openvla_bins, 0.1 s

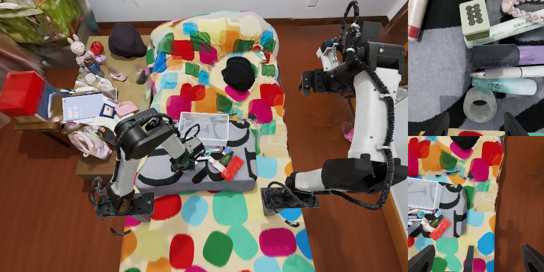R 355 -154 679, -3 2 100, 100 -5 3, 94. L -94 142 1006, -3 32 95, 100 -4 4, 58. Camera 996, 0 -48 -88

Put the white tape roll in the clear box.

128 128 128 128 128 128 255 128 128 128 128 128 128 155
